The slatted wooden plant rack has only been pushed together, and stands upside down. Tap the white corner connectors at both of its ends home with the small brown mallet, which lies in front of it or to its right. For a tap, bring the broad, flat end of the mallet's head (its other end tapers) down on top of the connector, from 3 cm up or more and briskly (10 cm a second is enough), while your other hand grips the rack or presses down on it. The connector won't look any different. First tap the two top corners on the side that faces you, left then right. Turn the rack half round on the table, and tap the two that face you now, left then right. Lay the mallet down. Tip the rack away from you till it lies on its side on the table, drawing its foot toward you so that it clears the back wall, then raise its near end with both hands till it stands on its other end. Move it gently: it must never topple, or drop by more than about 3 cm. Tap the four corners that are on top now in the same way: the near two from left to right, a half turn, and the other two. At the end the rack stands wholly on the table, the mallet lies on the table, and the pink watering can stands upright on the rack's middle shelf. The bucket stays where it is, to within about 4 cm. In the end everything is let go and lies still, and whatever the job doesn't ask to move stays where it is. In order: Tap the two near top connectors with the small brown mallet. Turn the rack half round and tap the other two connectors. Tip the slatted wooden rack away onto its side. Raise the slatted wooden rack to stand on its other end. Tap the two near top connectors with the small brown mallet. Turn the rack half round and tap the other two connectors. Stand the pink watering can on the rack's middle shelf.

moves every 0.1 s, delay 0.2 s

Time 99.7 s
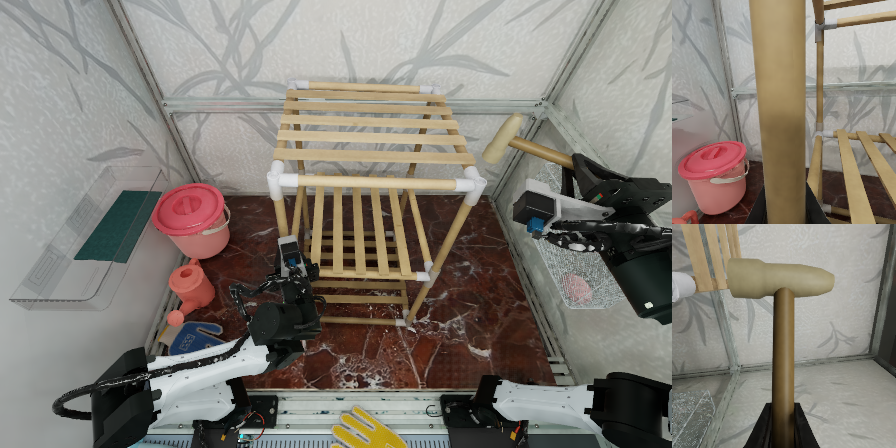C551 R579569333495492600510401492014 L472636350472484595596502528016

R500495500 L475510513499518498490
R500496501 L475514516498520497490
R500497501 L478516517497521496490
R500497501 L483516519497522496490
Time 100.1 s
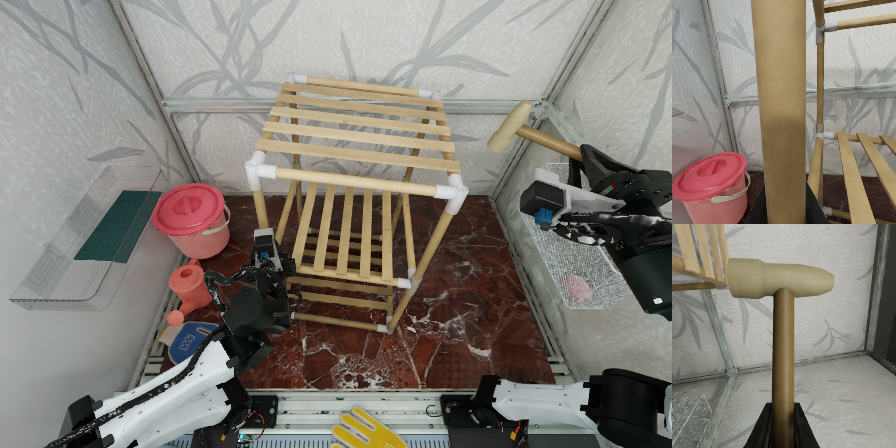C551 R579567333495490599512401490014 L461633353483482597598505518016

R500498501 L488515520497522496490
R501498500 L493513522498524497490
R501498499 L495510523498524497490
R501498499 L496507528499527498490
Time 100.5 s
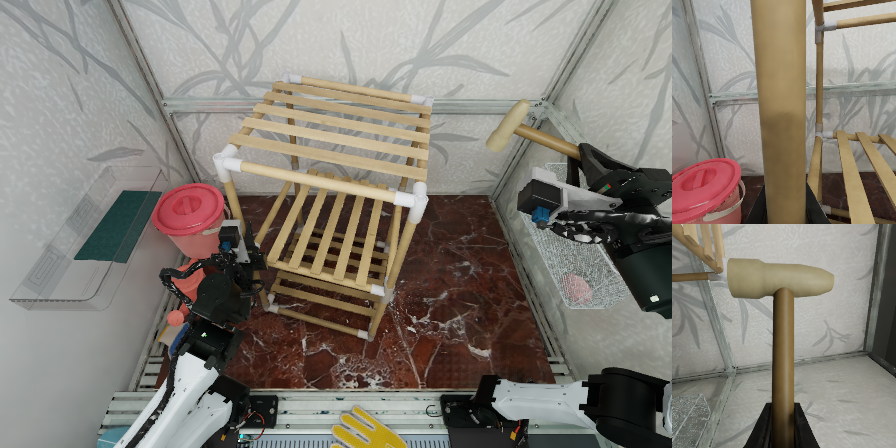C551 R578567333496490599511401490014 L449635360497485599600503503016

L497504533500528498490
L499499539502530499490
L502495542503531499490
L507494545503532499490
